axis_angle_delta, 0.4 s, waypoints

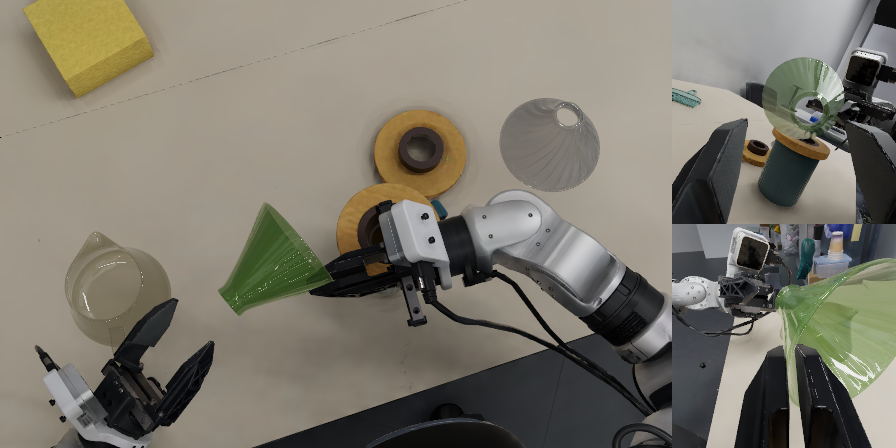R 254 27 173, -2 99 -11, 100 1 -6, 5. L 245 150 160, 56 -75 34, -81 -44 38, 55. Camera 102 50 925, 26 -6 -96, -23 -97 0

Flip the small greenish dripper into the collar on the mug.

right position: 0.7 -4.1 3.1; rotation: -0.80 -0.58 0.14 24.8; gripper: 0.0
left position: 1.7 1.7 -0.2; rotation: 0.73 0.68 -0.06 26.3; gripper: 5.6
